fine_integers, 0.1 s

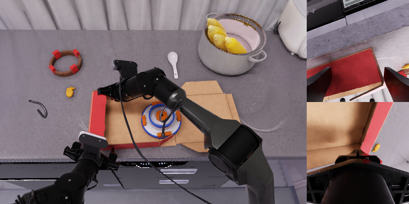R 389 119 103, 29 57 -77, -28 82 50, 0. L 230 168 42, 71 -3 -71, 26 94 22, 84. Camera -8 -2 711, 52 -2 -85, -3 -100 0
38871,11905,10334,-2719,26437,8029,0,23019,16822,4165,4169,23211,1320,8395

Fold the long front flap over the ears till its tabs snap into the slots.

38541,13865,11435,2415,26735,9533,0,23019,16821,4165,4166,23211,1315,8277
